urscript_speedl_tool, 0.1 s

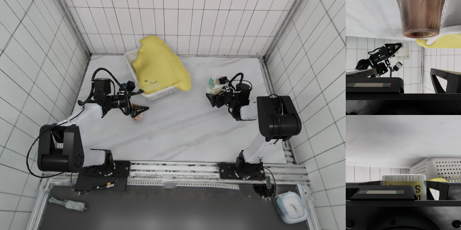R 211 793 585, -54 39 74, -82 -5 -57, 75. L -133 706 478, 90 33 30, -32 1 95, 95. Camera 887, 0 87 49, 100 0 0

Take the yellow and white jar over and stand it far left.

speedl(in_tool([-0.010, 0.286, -0.010, -0.77, 0.06, -0.27]), a=5) # right
rq_move(166) # right
speedl(in_tool([-0.037, -0.091, 0.096, 0.84, -0.30, 0.15]), a=5) # left
rq_move(1) # left
